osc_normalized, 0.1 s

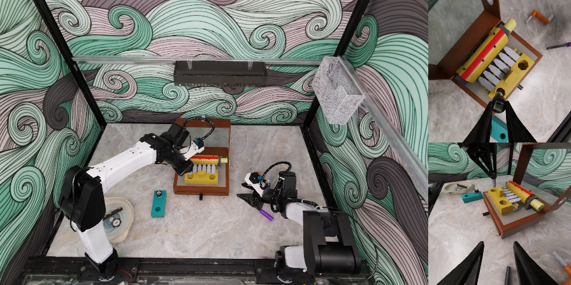R 265 -169 111, 39 85 -35, 91 -42 0, 47. L 340 47 156, 27 -33 -90, -78 -63 -1, 23. Camera -172 -52 900, 66 0 -75, 0 -100 1

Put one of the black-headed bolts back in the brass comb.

[0.000, 0.000, 0.000, 0.000, 0.000, 0.000, 0.04, 0.000, 0.001, -0.027, 0.000, 0.000, 0.000, 1.00]
